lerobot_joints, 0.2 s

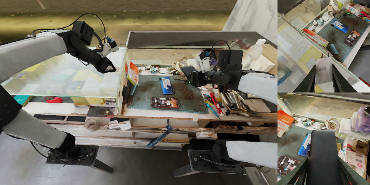R joints 1 72 43 -11 -12 -11, 365 -272 145, 75 22 -63, 29 -96 1, 72. L joints -12 87 77 -47 24 31, 360 164 200, 40 -50 -77, -77 -63 1, 37. Camera -90 -1 549, 64 5 -77, 5 -100 -2
{"right_j1.pos": 0.6, "right_j2.pos": 72.0, "right_j3.pos": 43.4, "right_j4.pos": -11.3, "right_j5.pos": -12.2, "right_j6.pos": -10.8, "right_grip.pos": 78, "left_j1.pos": -11.9, "left_j2.pos": 87.4, "left_j3.pos": 76.9, "left_j4.pos": -46.9, "left_j5.pos": 24.0, "left_j6.pos": 31.2, "left_grip.pos": 40}

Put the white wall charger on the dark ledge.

{"right_j1.pos": 2.7, "right_j2.pos": 75.3, "right_j3.pos": 53.9, "right_j4.pos": -12.7, "right_j5.pos": -10.8, "right_j6.pos": -8.2, "right_grip.pos": 34, "left_j1.pos": -15.3, "left_j2.pos": 85.2, "left_j3.pos": 77.7, "left_j4.pos": -43.4, "left_j5.pos": 17.3, "left_j6.pos": 21.6, "left_grip.pos": 0}
